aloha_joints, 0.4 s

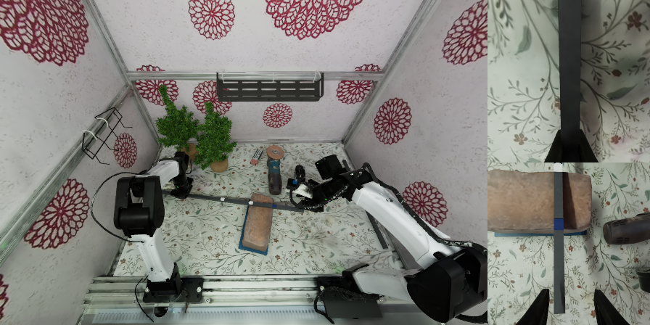R joints 17 79 66 -59 -22 -54, 263 -155 171, 18 45 -88, 96 -26 7, 47. L joints 2 114 78 -52 -6 -75, 367 335 36, 3 10 -99, 97 -24 1, 14. Camera -56 59 795, 63 0 -77, -1 -100 0
[0.043, 1.993, 1.357, -0.910, -0.100, -1.310, 0.15, 0.297, 1.382, 1.146, -1.033, -0.391, -0.948, 0.50]

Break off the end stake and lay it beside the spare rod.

[0.043, 1.993, 1.357, -0.910, -0.100, -1.310, 0.00, 0.291, 1.385, 1.119, -1.054, -0.459, -0.959, 0.49]
